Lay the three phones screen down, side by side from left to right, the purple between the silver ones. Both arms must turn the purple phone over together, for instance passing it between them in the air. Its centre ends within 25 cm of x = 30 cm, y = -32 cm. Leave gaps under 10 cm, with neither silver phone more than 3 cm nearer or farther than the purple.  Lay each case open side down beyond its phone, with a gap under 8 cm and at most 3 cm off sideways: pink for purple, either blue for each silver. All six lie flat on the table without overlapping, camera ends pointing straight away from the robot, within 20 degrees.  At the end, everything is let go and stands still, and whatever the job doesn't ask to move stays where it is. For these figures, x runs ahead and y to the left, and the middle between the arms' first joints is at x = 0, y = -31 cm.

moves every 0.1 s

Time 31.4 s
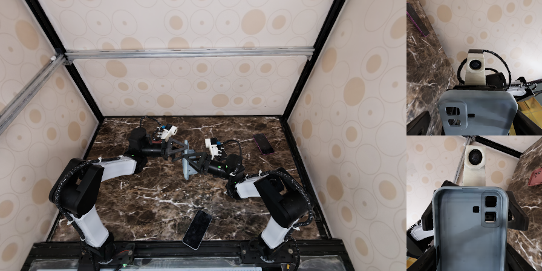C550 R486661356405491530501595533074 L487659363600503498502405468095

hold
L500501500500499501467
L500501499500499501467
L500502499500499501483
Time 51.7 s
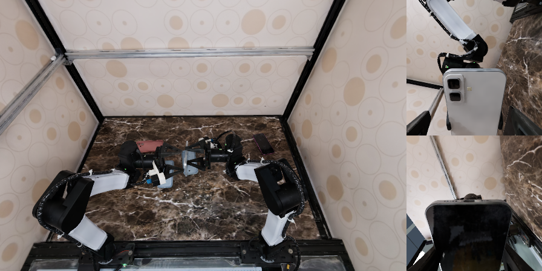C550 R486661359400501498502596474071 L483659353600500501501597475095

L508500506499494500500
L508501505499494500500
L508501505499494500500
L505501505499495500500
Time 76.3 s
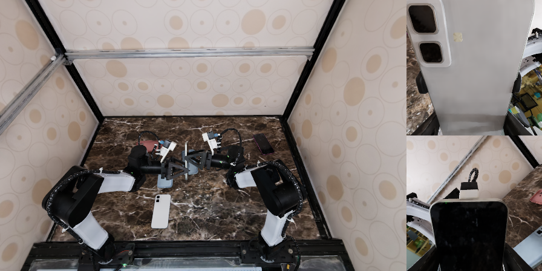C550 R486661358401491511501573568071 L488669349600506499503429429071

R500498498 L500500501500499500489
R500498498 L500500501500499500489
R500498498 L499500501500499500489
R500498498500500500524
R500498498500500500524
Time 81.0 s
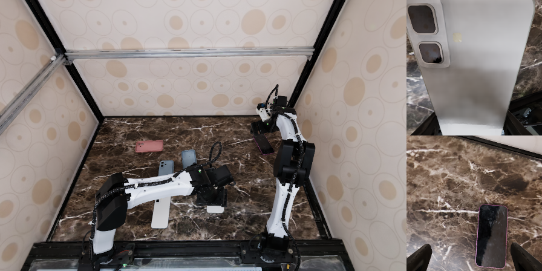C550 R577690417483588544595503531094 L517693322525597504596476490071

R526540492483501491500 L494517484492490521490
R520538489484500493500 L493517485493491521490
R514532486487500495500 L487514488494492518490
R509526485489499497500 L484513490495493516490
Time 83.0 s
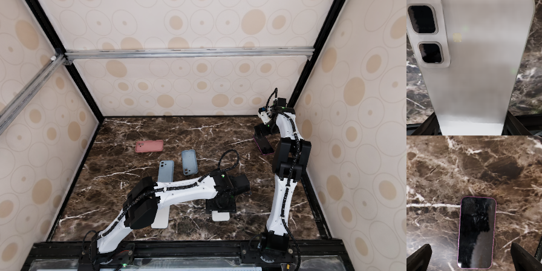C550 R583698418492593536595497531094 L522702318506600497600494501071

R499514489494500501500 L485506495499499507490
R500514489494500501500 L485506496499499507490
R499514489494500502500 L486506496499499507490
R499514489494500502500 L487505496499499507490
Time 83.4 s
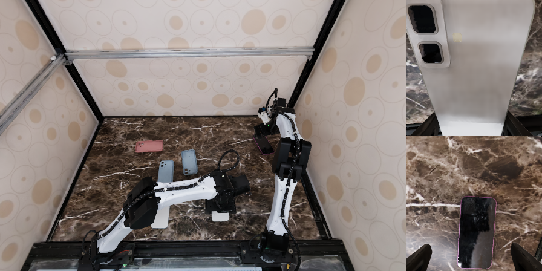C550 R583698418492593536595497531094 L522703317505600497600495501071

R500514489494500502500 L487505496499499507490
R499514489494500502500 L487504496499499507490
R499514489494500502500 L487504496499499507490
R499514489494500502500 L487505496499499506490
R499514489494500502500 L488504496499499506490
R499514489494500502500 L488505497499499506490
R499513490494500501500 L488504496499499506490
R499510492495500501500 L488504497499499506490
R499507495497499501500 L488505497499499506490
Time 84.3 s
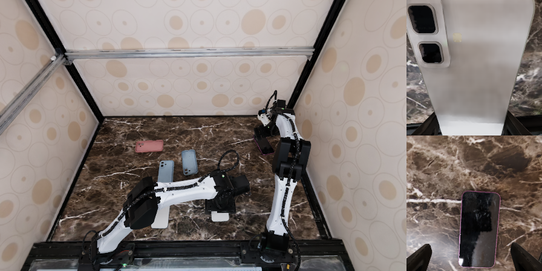C550 R583701416491594532595498531094 L521703317505600497600495501071

R499503496 L488505496499499506490
R500502497 L488505496499499506490
R499502497 L488504497499499506490
R499501498 L488505497499499506490
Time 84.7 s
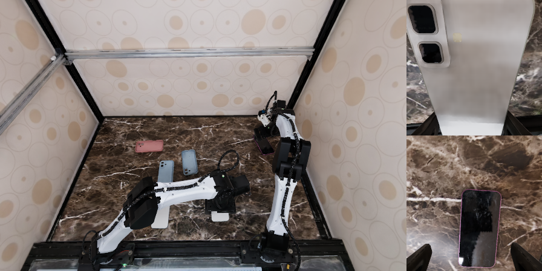C550 R583701415491595531595499531094 L521703317505600497600495501071

R499501498 L488504497499499506490
L488505496499499506490
R500503500499501501500 L486510496499499507490
R501506500 L485515496499498508490
R502512502499502501500 L483524495498498508490
R503517503500503500500 L483530495498498508490
R503521505500504500500 L483532495499499508490
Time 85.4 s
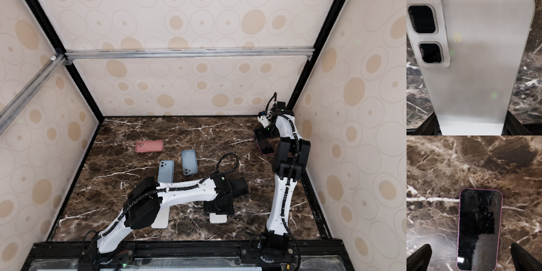C550 R584704415491595530595499530094 L519708317502600496600498502071

R504523506500505500500 L485529496499498508490
R505521508501505500500 L488523497499499506490
R505521508501505500500 L490520497500499506490
R504518507501504500500 L489517497500499506490
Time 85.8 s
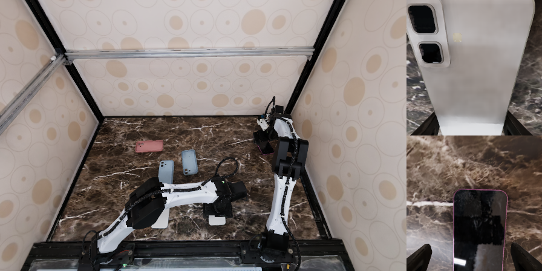C550 R584711416491595530596500527094 L519713316501600496600499502071

R504516507501503499500 L489516497499499506490
R503514505 L487516496499499506490
R502512504 L487516496499499506490
R501509503 L486514496499499506490
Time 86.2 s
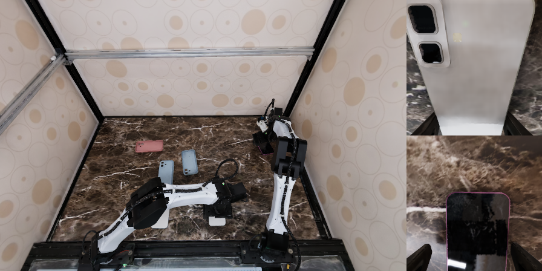C550 R585715417492595530597500526094 L519716316501600496600499502071

R501509503 L487511497499499506490
R501509503 L487510497499499506490
R501511502 L487510496499499506490
R501512501 L487510496499499506490
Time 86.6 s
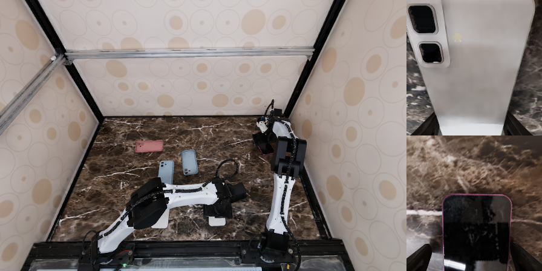C550 R585717418492595531597499526094 L519716316501600496600499502071

R501509501 L487510496499499506490
R500509499 L487510496499499506490
R500509498 L486510496499499507490
R500509498 L487510496499499506490
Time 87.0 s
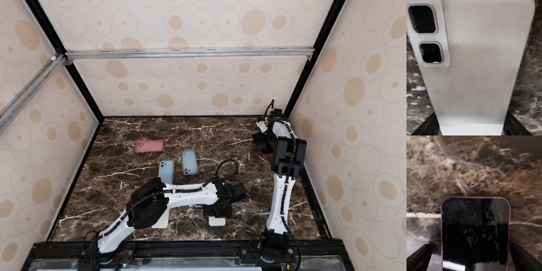C550 R585717419492594532597499526094 L519716316501600496600499502071

R500509498 L488510497499499506490
R500509498 L488510497499499506490
R500508498 L488510497499499506490
R500509498 L488510497499499506490
R500509498 L488510497499499506490
R500509498 L488510497499499506490
R500509498 L488509497499499506490
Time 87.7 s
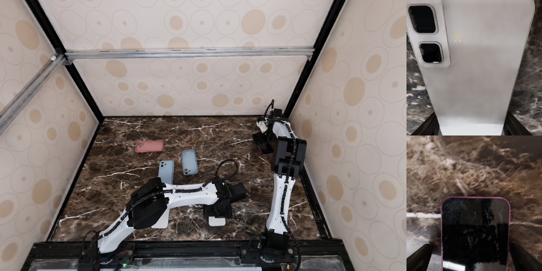C550 R585717419492594532597499526094 L519716316501600496600499503071

R500509498 L488509497499499506490
R500508497 L488509497499499506490
R500508497 L489509497499500505490
R500508497 L489509497499500505490
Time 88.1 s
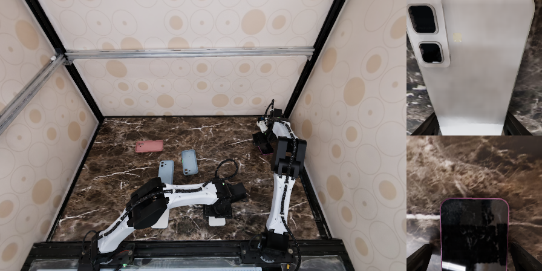C550 R585717419492594533597499525094 L519716316501600496600499503071

R500507498499500500485 L494503498500500503514
R500506499499499500485 L500497499500500500505
R500506498499499500472 L501497499500500500522
R500506497498499500479 L501497499500501500515
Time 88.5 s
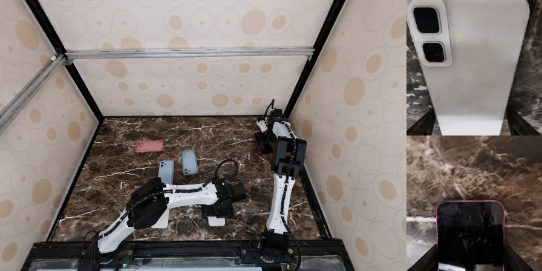C550 R585717420492594534597499525071 L518716316500600496600500503089

R500506496498499500488 L501497499499500500511
R500506496498500500489 L501497499
R500506496498500500489 L501497499
R500506496 L501497499
R500498494 L501490499
R501489493 L501482499
R501476490 L501470499
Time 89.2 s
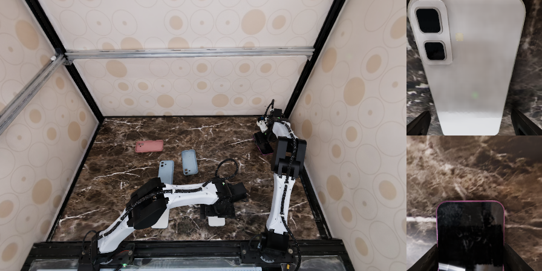C550 R585717420492594534597499525071 L519715317500600496600500503094

R502461488 L500461500
R503449487 L497454500499500498500
R503437486 L494451500499499497500
R503438491 L488452503497496491500
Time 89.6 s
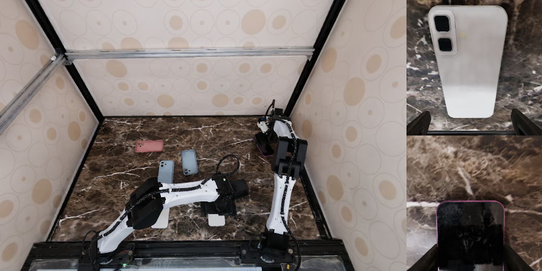C550 R585715415491596526597502524071 L519708316500600496600501503094

R503439499506499498490 L486450508496494483500
R500443503508499499490 L482453514495491476500
R497447504508499501490 L485459517495490472500
R484445498507501506490 L493465516495491471500
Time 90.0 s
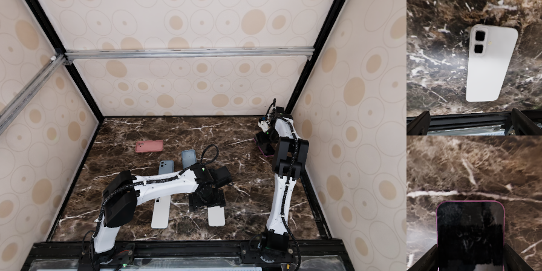C550 R585712412491597523597504524071 L509698320515599492598487514094

R472441493507502512490 L500468514496493471500
R468440492507503513490 L506470511497496474500
R462441487505504516490 L505470510498496475500
R456446486504504518490 L504468511498497474500
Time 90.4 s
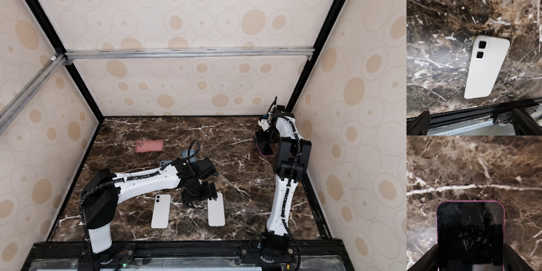C550 R579705408482596523597514518071 L505695324533594490593470522094

R455451484503503519490 L501469510498497476500
R453451482502503520490 L500467512499497475500
R453449482503504521490 L501466512500497474500
R455448482503504521490 L500467510500498475500
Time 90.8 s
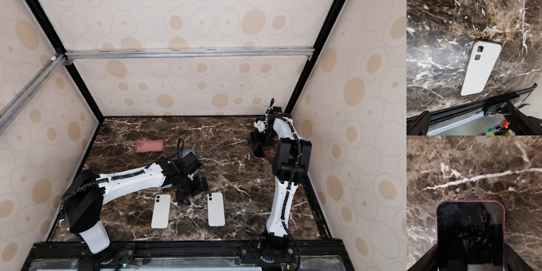C550 R568701401468593519595530512071 L501691327548587490585457530094

R453447482504504521490 L500465512501499474500
R452447483504504522490 L501464512501499474500
R453449484504504521490 L500465511502500475500
R452449484504504522490 L500464511502500474500
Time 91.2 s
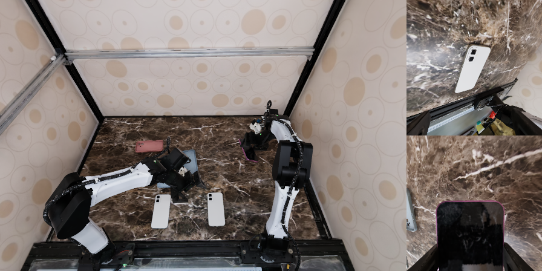C550 R556696394455588517589545505071 L497688331562578492575444535094

R452449484504505523490 L499463511503500474500
R454450485504504523490 L499463511503501475500
R453449485504504523490 L499462511504501474500
R452448485505504524490 L498461511505502474500
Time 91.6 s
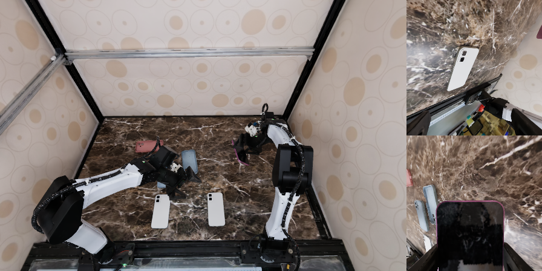C550 R545692388443580517581558497071 L493684335574567494564434539094

R454449485505504523490 L497462510505502475500
R453448484504504524490 L497460511506503475500
R453447486505504525490 L496459511507503475500
R455448486505503524490 L496461509507503476500
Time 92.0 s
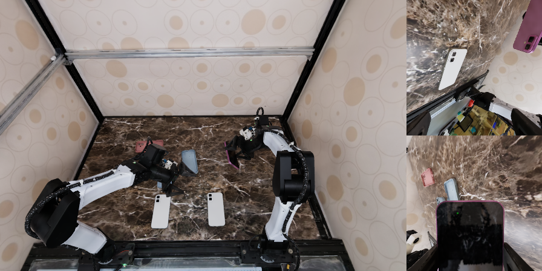C550 R534688381432571518570570488071 L489681339584555496551425542094

R454448485505503525490 L495460509508504476500
R453446485505503526490 L494459508508504476500
R456447486505503525490 L493459508509504477500
R455445486505503525490 L492459508509505477500
